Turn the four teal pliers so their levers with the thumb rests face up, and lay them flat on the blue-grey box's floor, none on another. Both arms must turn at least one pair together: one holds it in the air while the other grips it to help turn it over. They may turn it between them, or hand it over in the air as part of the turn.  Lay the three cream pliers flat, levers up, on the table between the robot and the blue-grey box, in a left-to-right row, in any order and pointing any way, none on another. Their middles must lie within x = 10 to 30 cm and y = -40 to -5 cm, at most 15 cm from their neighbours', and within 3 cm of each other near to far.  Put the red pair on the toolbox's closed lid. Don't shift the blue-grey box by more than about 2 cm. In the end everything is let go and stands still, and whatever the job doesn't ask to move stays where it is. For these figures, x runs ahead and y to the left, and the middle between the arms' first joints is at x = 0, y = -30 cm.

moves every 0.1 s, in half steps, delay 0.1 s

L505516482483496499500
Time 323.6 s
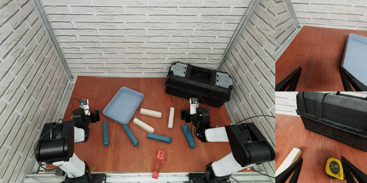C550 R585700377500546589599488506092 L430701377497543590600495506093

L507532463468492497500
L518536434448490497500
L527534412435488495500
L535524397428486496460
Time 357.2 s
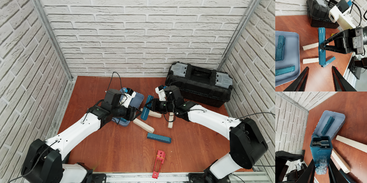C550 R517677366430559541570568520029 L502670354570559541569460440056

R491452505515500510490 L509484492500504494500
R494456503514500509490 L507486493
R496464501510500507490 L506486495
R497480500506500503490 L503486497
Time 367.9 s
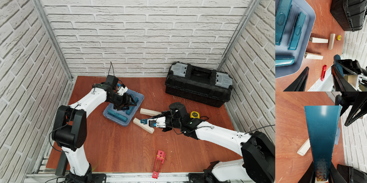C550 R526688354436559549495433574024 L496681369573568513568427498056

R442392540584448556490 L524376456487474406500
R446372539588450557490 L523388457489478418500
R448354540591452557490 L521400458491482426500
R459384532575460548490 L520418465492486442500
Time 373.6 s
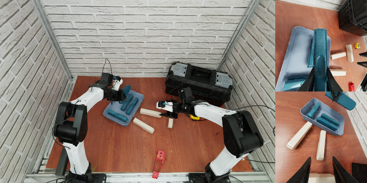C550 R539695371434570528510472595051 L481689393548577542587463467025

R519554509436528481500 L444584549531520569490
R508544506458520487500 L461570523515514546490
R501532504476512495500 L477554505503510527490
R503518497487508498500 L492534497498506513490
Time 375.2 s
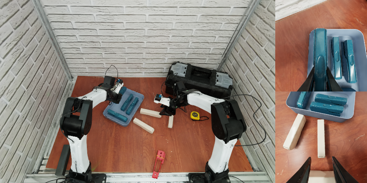C550 R541703375445582514523499597051 L472702401526583550589500455025

hold
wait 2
R480532508 L503528503504500499490
R463566516503502500500 L504560504
R448578518 L504572504
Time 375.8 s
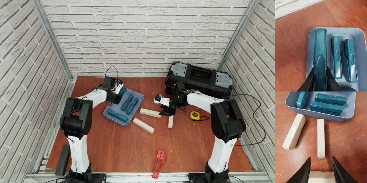C550 R540705376444582513523500597051 L471705400525583550589500455025

R447574516 L505566509506500497490
R460548515506502500500 L505540512509500497490
R471530519507502502500 L505520517510500496490
R482516516506502500500 L506506519510500496490
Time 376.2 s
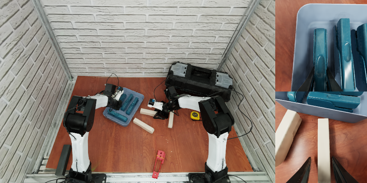C550 R532717376444582511522502598051 L471717397525585547589499455025

R488506514506500500500 L505504514506500497490
R491498511507500499500 L504502510
R494494511507500499500 L504500510
R495494510506500500500 L504500510
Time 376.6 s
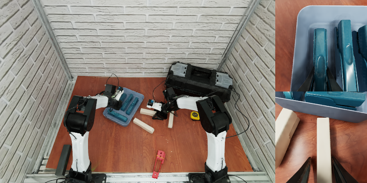C550 R531719377444582511522502597051 L471717398525584549589499455025

R495494510506500500500 L504498510
R495494510506500500460 L503498509504500499514
R495494510506500500460 L504498507503500500513
R495496507506500500467 L503498506503500500512
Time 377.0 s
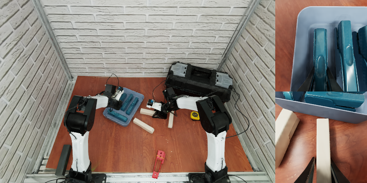C550 R531718377444582512522501597029 L471717399526583549589499455031

R498498504503500500476 L501498504
R500498503503500500476 L501498504
R500498500500500500476 L501498504
L501460507503500500500
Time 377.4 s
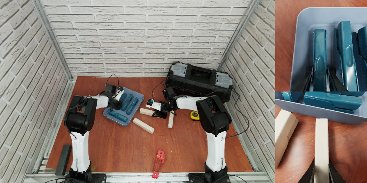C550 R530718378444582513522500597025 L472718399526583550589499455037

L500424508504500499500
R505462493 L500414506
R509424489497500500490 L499412501
R511384479487504507490 L494426484499500499500
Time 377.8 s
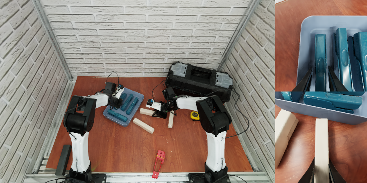C550 R530718377445582512522501597025 L472713400526583550589500455037

R509350475482508516490 L488442470492500500500
R493340471463522540490 L489416456490498493500
R477348464441534560490 L489380450492496486500
R471388456428542569490 L520370430486488450520
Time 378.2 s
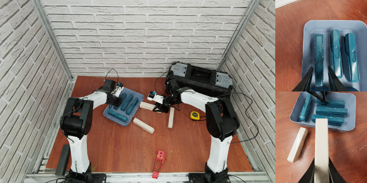C550 R529698377438578510527509596025 L472706396527584547589497454037

R465414453424542574490 L547382413476480416520
R463418458428540575490 L560396417478478397510
R463408469435538574490 L566406430480480390500
R464398479445534570490 L569398445486482390500
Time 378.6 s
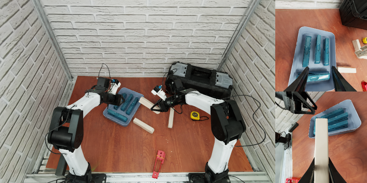C550 R525690370418558503539552576025 L478689386551573545585464462056

R465392483455530566490 L568382450490482389500
R467398479462526562490 L567378443493484392500
R470406476464522558490 L566380436493486395500
R474410481467524555490 L558390438492490403500
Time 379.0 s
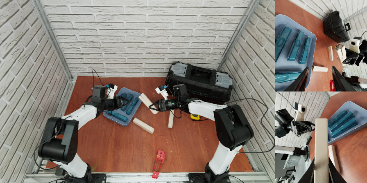C550 R521682367407535508534580550025 L487681375575546547561424478056

R481410488470528555490 L552394441494492408500
R486418488465530557490 L537418458490484416500
R491428487462532557490 L528440469487478422500
R489446485460530551490 L527452473487480433500
